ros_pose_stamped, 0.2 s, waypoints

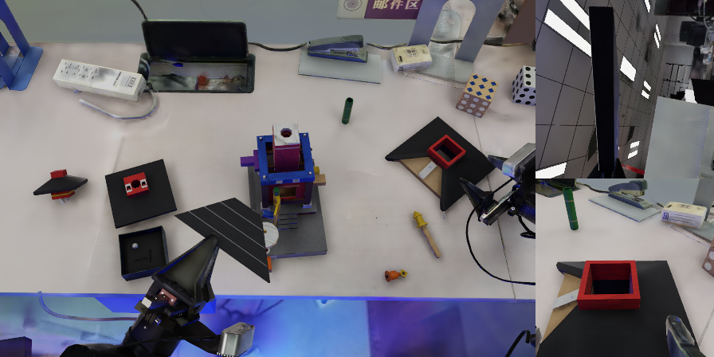R 449 -384 65, 76 60 -27, 62 -79 0, 76. L 212 68 326, 74 -55 39, 33 -20 -92, 8. Camera 0 -2 862, 48 1 -88, -1 -100 -1
right_pose: {position: {x: 0.4495, y: -0.3837, z: 0.0649}, orientation: {x: -0.753, y: -0.260, z: -0.571, w: 0.199}}
right_gripper: {position: 0.0764}
left_pose: {position: {x: 0.2118, y: 0.0679, z: 0.3256}, orientation: {x: -0.238, y: 0.499, z: -0.739, w: 0.386}}
left_gripper: {position: 0.0077}

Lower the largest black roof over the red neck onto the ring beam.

right_pose: {position: {x: 0.4554, y: -0.3789, z: 0.0627}, orientation: {x: -0.750, y: -0.262, z: -0.574, w: 0.200}}
right_gripper: {position: 0.0767}
left_pose: {position: {x: 0.2119, y: 0.0677, z: 0.3253}, orientation: {x: -0.238, y: 0.500, z: -0.739, w: 0.385}}
left_gripper: {position: 0.0000}
